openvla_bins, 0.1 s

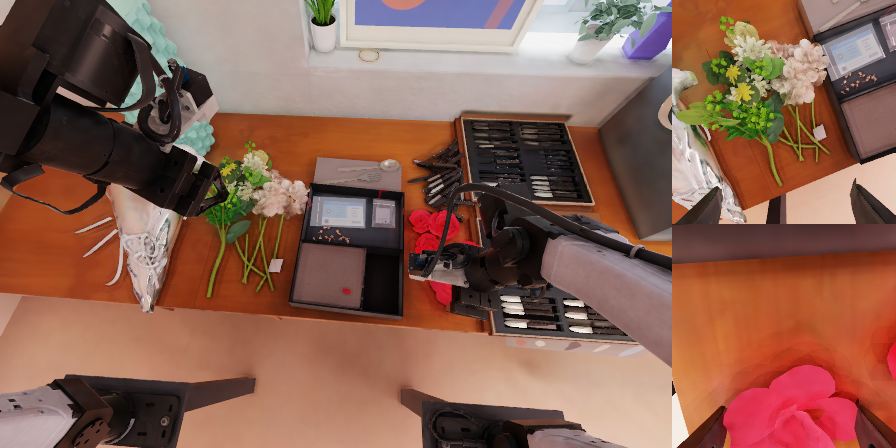R 214 119 552, -17 40 90, 16 -89 43, 77. L -188 -55 399, 21 10 97, 88 42 -23, 78. Camera 572, -3 -43 -90

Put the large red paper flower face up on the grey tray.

127 128 128 128 127 129 207 128 128 128 128 128 128 218
